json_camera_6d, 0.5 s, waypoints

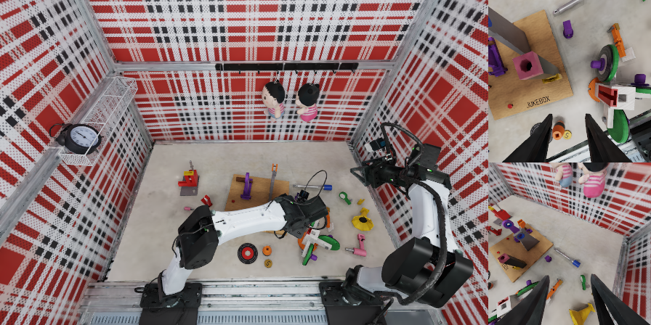R 411 18 763, -41 -18 89, 87 -38 32, 61. L 167 220 785, 16 30 94, 87 41 -28, 49. Camera 880, 0 -64 -77
{"right": {"position": [0.411, 0.018, 0.763], "rotation": [-0.282, -0.906, -0.314, 0.867, -0.381, 0.322], "gripper": 0.061}, "left": {"position": [0.167, 0.220, 0.785], "rotation": [0.472, -0.860, 0.193, 0.867, 0.414, -0.276], "gripper": 0.049}}

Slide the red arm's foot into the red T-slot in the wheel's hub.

{"right": {"position": [0.411, 0.018, 0.763], "rotation": [-0.282, -0.906, -0.314, 0.867, -0.381, 0.322], "gripper": 0.060}, "left": {"position": [0.099, 0.203, 0.798], "rotation": [0.561, -0.790, 0.249, 0.816, 0.477, -0.325], "gripper": 0.045}}
